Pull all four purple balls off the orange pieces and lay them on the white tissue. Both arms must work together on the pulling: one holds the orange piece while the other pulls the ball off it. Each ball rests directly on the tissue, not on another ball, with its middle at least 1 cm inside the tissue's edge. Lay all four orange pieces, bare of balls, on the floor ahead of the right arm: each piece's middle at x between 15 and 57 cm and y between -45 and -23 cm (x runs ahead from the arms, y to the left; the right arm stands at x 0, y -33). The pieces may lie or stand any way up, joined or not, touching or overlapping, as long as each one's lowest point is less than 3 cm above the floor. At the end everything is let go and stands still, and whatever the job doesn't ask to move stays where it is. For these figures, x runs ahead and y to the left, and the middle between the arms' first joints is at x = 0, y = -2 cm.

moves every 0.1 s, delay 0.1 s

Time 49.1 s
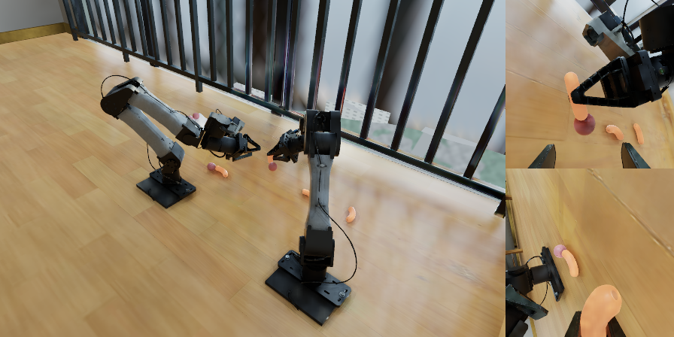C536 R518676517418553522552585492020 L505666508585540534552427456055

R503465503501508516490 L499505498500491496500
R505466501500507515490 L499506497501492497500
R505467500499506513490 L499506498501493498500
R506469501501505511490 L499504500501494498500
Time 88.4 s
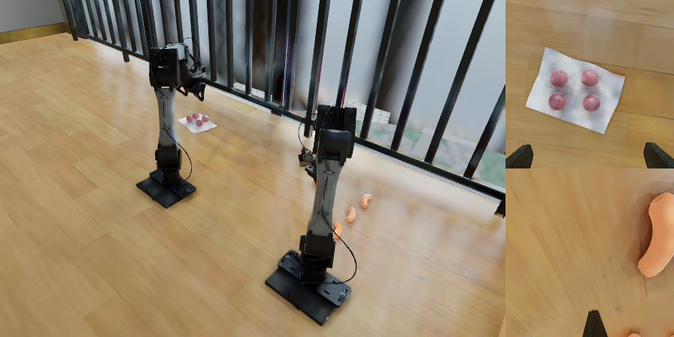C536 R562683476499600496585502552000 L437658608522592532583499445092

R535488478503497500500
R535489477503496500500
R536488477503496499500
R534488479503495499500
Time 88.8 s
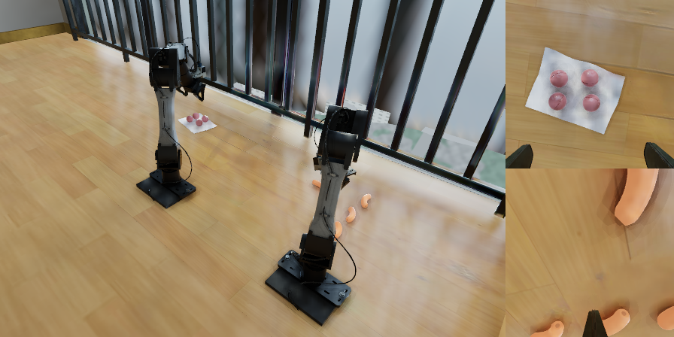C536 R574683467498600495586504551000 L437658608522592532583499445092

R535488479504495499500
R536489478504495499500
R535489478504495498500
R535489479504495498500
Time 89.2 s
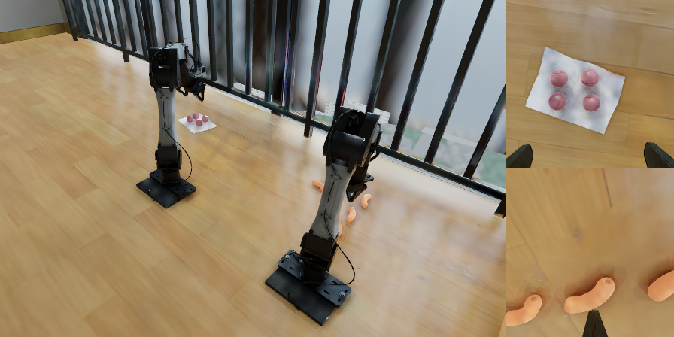C536 R586683459497600495586505551000 L437658608522592532583499445092

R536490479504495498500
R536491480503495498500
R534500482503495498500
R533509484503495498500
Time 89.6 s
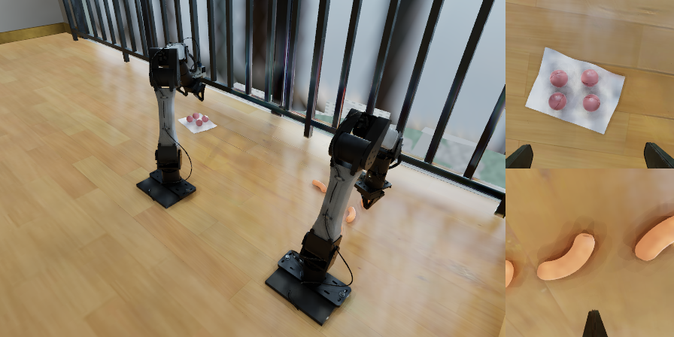C536 R597683452497600497586504551000 L437658608522592532583499445092

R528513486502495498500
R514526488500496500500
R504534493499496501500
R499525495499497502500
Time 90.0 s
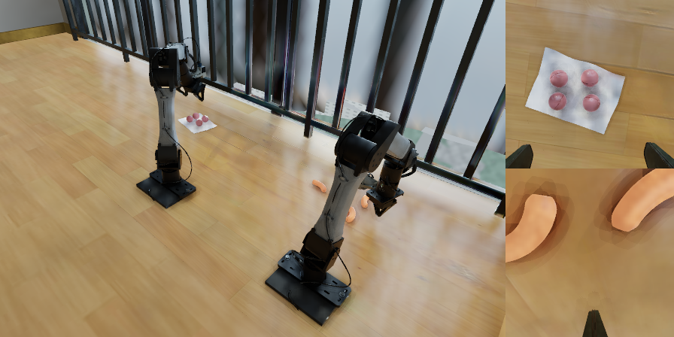C536 R604691449500600500585500553000 L437658608522592532583499445092

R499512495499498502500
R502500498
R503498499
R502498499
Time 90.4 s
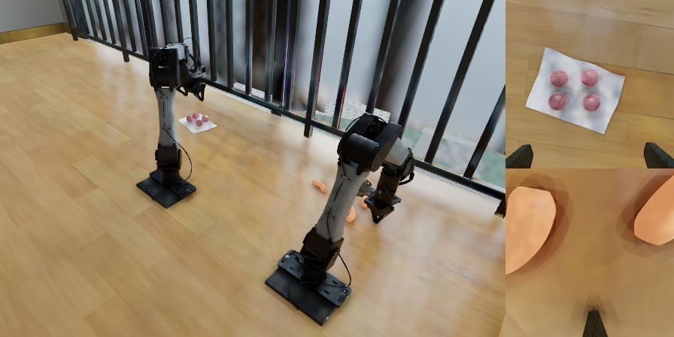C536 R603694448498600498584503554000 L437658608522592532583499445092

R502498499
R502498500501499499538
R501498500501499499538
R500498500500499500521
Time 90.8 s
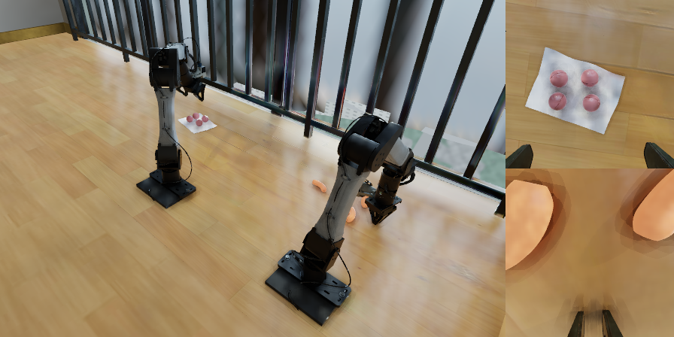C536 R603694448498600498584502554037 L437658608522592532583499445092

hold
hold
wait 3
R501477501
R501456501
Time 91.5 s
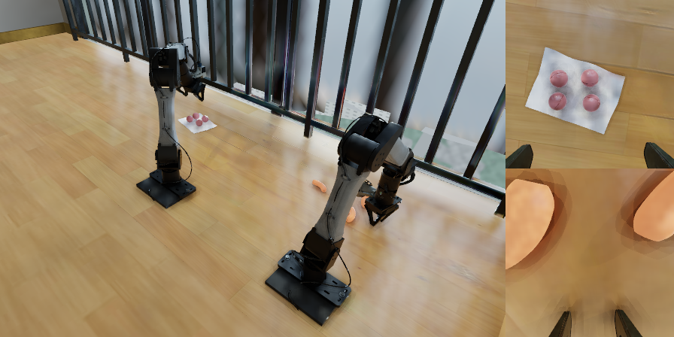C536 R602694447496600496584505555038 L437658608522592532583499445092

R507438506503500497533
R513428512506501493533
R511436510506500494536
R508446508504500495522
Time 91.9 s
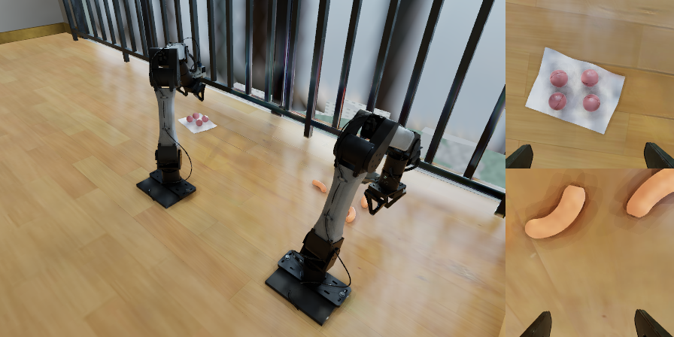C536 R602675447496600496584506555082 L437658608522592532583499445092

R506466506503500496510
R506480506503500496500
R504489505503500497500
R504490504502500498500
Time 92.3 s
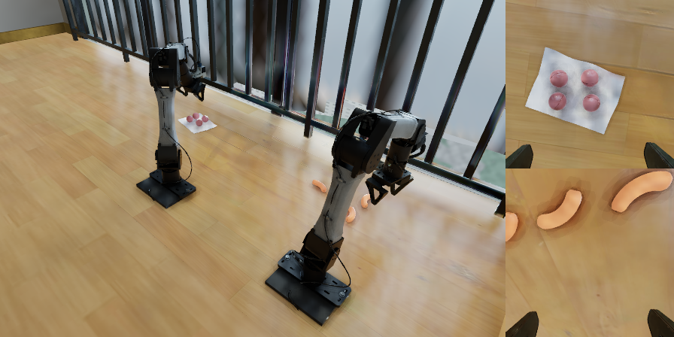C536 R603669447497600497584504555092 L437658608522592532583499445092

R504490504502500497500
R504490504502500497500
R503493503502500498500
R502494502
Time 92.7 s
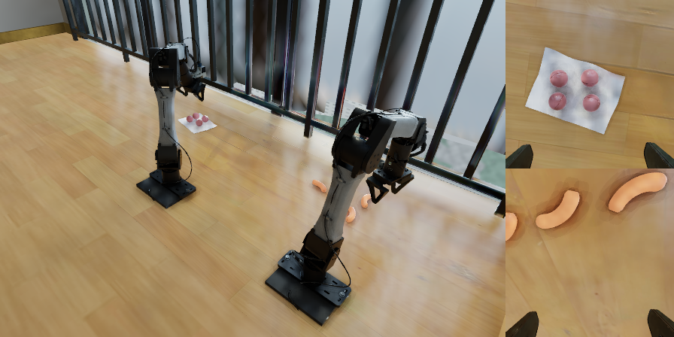C536 R604667448498600498584503555092 L437658608522592532583499445092

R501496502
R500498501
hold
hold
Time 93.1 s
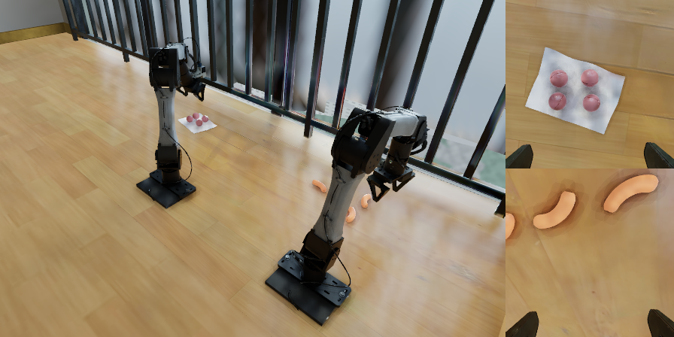C536 R604666448499600499584501555092 L437658608522592532583499445092

hold
R490503511500501500492
R480506522500501500492
R475508528
R471511531499503501491
R471513531499505501491
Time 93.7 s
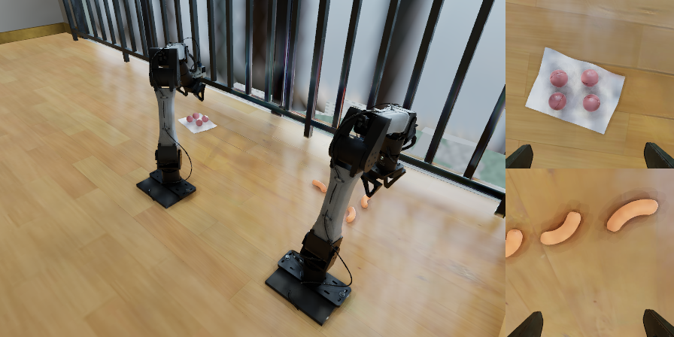C536 R598666455500600499583501556080 L437658608522592532583499445092

R473515530499505501500
R473518531498505501491
R473521532497505502491
R473521532497505502500
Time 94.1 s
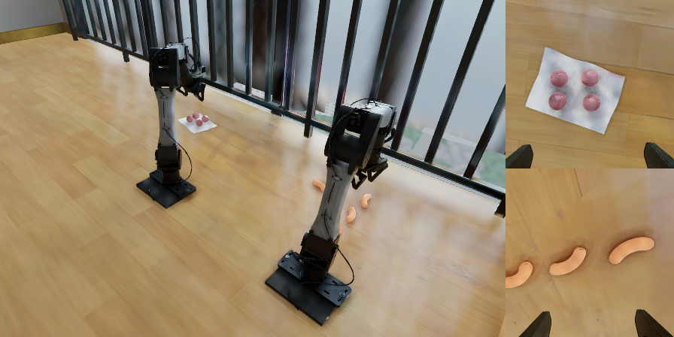C536 R588668466500600500583500555067 L437658608522592532583499445092

R473520533498505501491
R473519533498505501491
R474519532498505501500
R474520531497505501491
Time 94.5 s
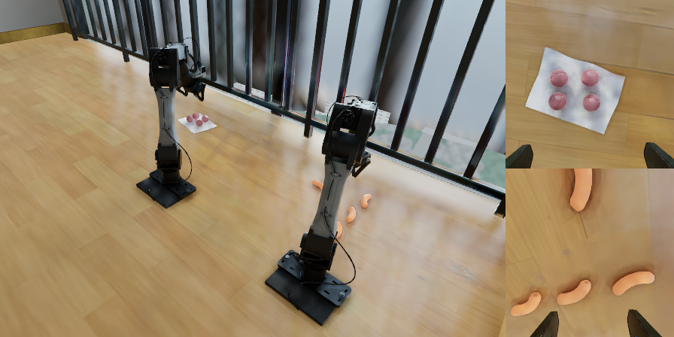C536 R580670476500600501584499554059 L437658608522592532583499445092

R476520529497505501491
R478520526497505501500
R481519520497504501500
R487517513497504501500
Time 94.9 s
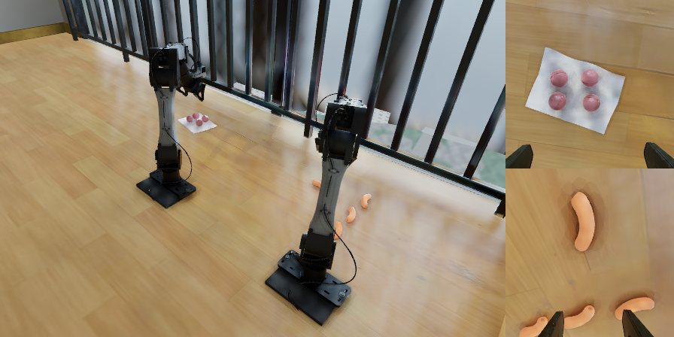C536 R573672485500600501585499552050 L437658608522592532583499445092

R489516511497503501494
R490516511497502501494
R489516510497501501500
R488517508496501501500
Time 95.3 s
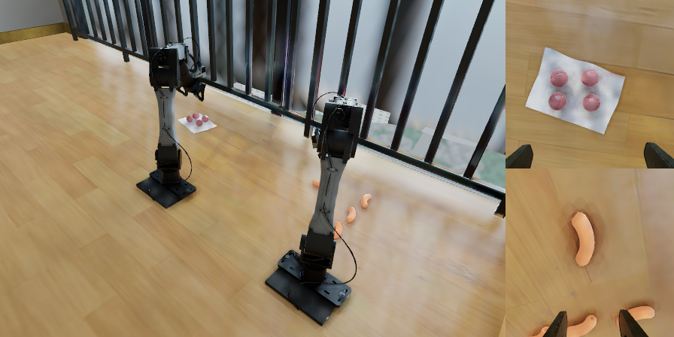C536 R570673488501600502586499551044 L437658608522592532583499445092

R489517508496501501500
R490517508496501501500
R490517507496501501500
R491516506496501501500
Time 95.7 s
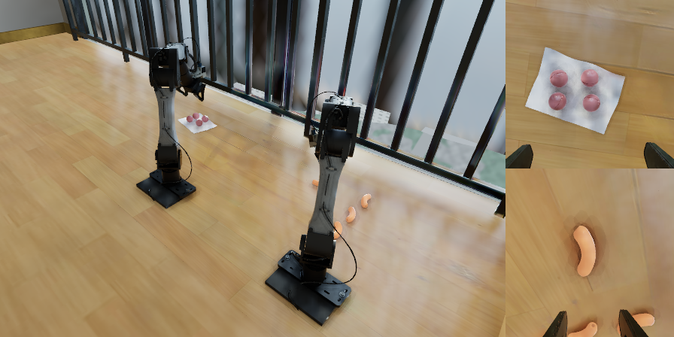C536 R569673491501600502586498550044 L437658608522592532583499445092

R493516504496501501500
R494516502496501501500
R495516500496501501500
R495515500496501501500
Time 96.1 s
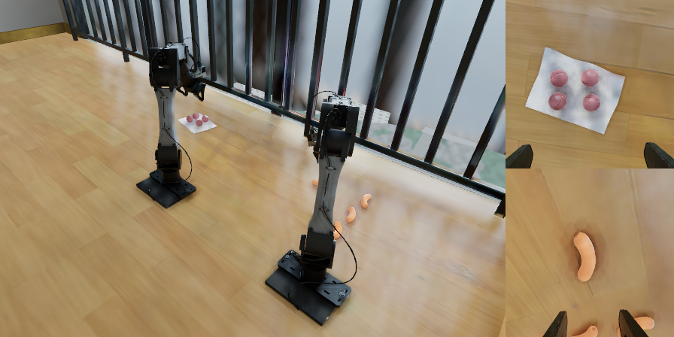C536 R568674492501600503587498550044 L437658608522592532583499445092

R495515499496500501500
R495515500496500501500
R496513499496500501500
R498509499
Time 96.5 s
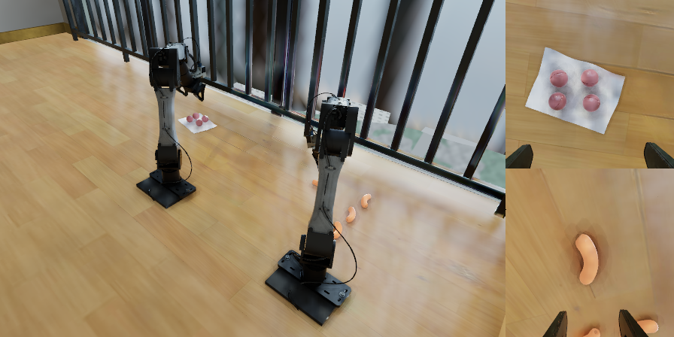C536 R567677492500600500587500550044 L437658608522592532583499445092

R499503500
hold
hold
R498513504500498500500
R497523508500497500500
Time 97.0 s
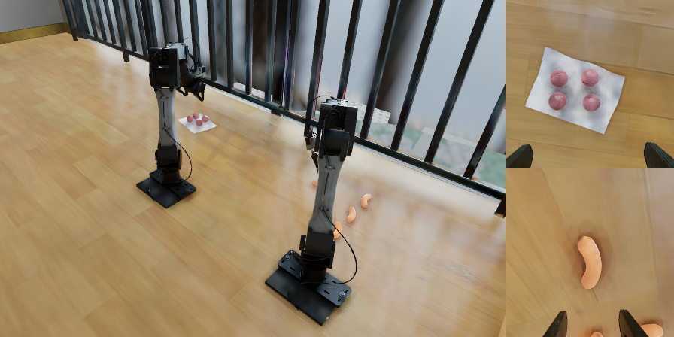C536 R567678492500600499587501549044 L437658608522592532583499445092

R496530507499496500500
R495531502497496500500
R496522497497496500500
R498520495497497500500
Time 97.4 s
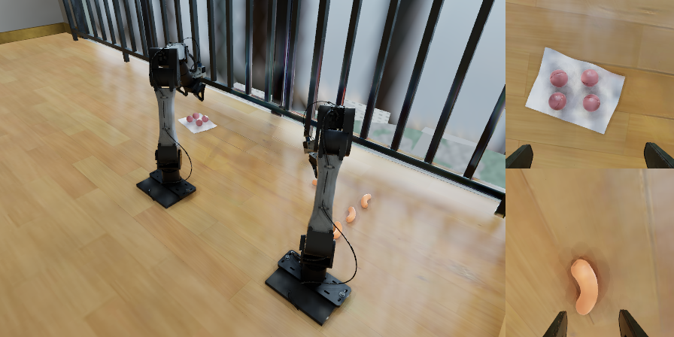C536 R565685496500600500586500551044 L437658608522592532583499445092

R500518494497498500500
R500520493497498500500
R500519492497498500500
R500518492497498500500
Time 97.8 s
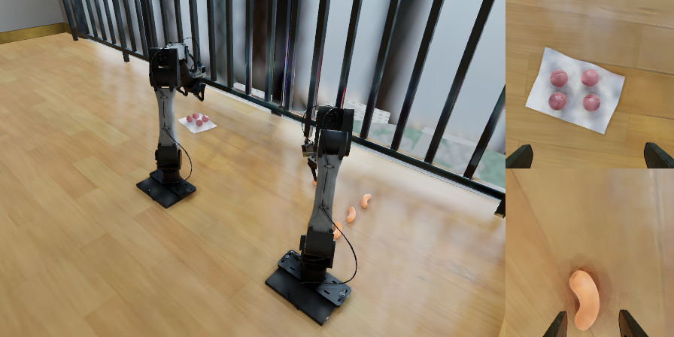C536 R565689497500600500586500551044 L437658608522592532583499445092

R500517493497498500500
R500517493497498500500
R500516492497498500500
R500513492497498500500
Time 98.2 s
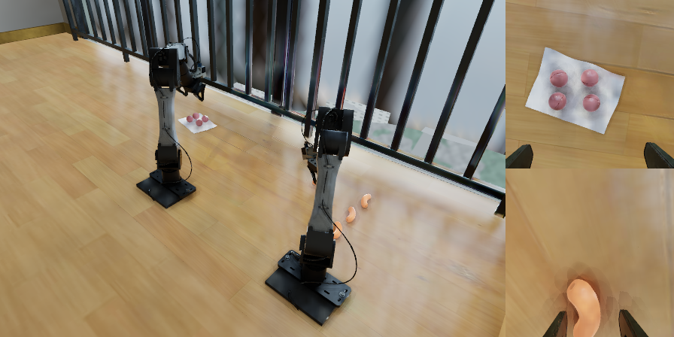C536 R565691497500600500586500551044 L437658608522592532583499445092

R500510492497498500500
R500509493498498500500
R500508493498498500500
R500508493497498500500
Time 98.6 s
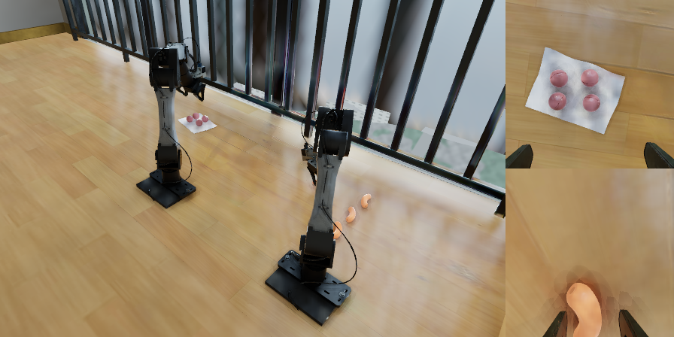C536 R565692496500600500586500551044 L437658608522592532583499445092

R500507493498498500500
R500506494
R500504496
hold
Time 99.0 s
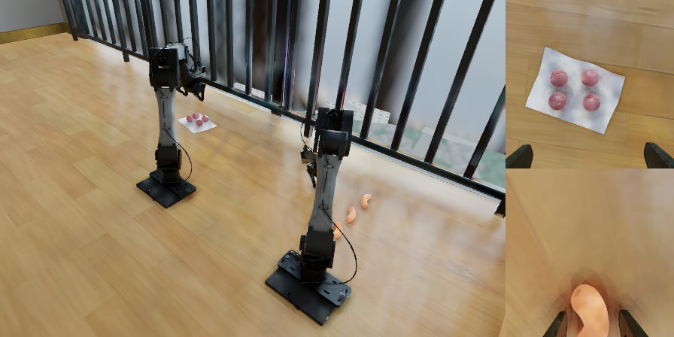C536 R565694495500600498585501553044 L437658608522592532583499445092

hold
hold
R501499500500500500460
R501499500500500500460
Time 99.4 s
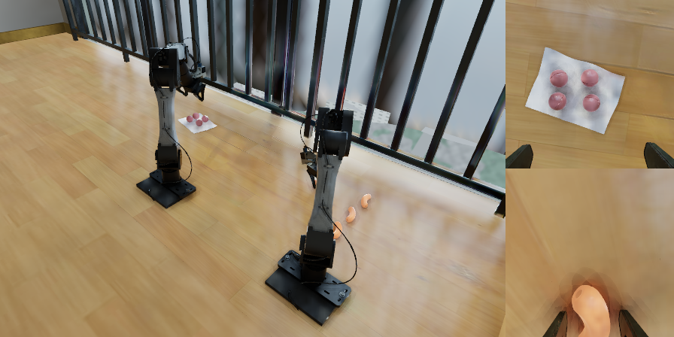C536 R565694495500600498585501553020 L437658608522592532583499445092

R501499500500500499481
R501499500500500499481
R501499500500500499481
R502477500
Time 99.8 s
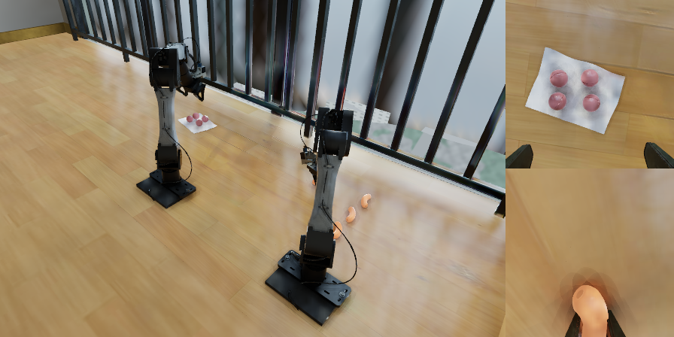C536 R565694495500600498585501553020 L437658608522592532583499445092

R503456499
R514452495
R525457493507501498490
R529464487507501498490
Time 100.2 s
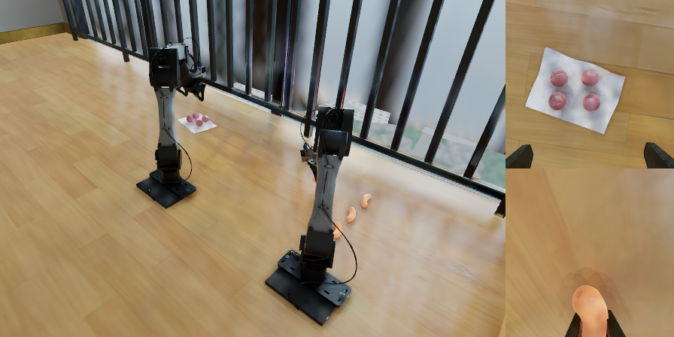C536 R566686492499600495584504554020 L437658608522592532583499445092

R533475477504501499490
R532484470
R531489469
R533488469503499499490
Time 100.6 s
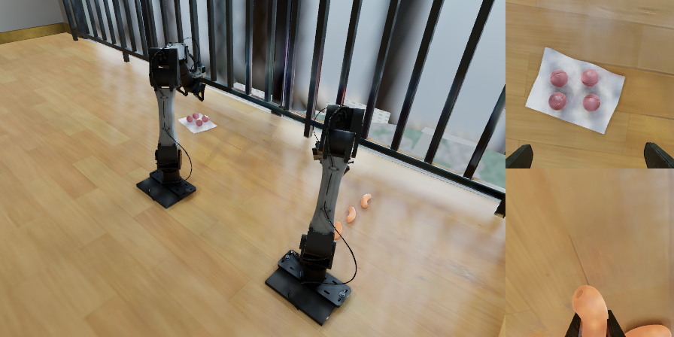C536 R576683482498600494585505552020 L437658608522592532583499445092

R534487471504498498490
R533487471504498498490
R532488471504498498490
R532489470503498498490
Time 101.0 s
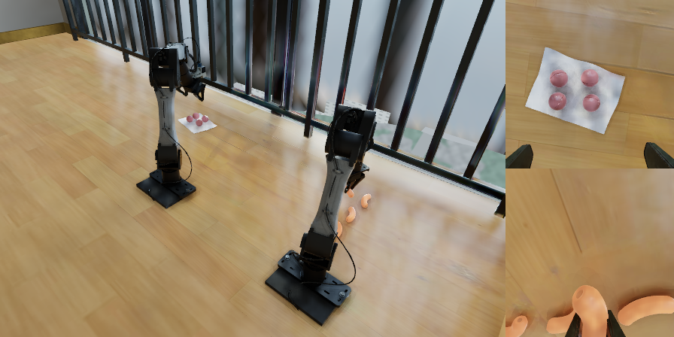C536 R586683472498600495585504552020 L437658608522592532583499445092

R532489470503498498490
R533490471503498498490
R533491470503498498490
R532492470503498497490
